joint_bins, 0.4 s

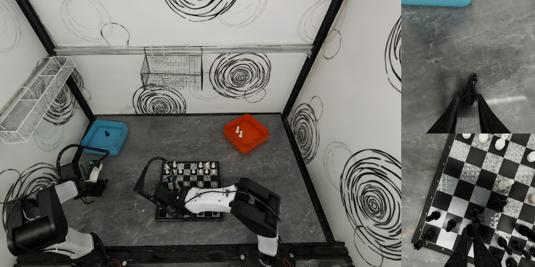R joints 67 106 64 -32 18 45, 195 28 39, 40 13 -91, 33 -94 0, 8. L joints 25 86 32 -10 15 27, 293 387 18, 49 -6 -87, -11 -99 0, 33. Camera -135 -55 896, 64 -2 -77, -2 -100 0

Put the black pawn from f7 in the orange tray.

124 114 146 97 128 125 12 126 112 151 83 125 129 77
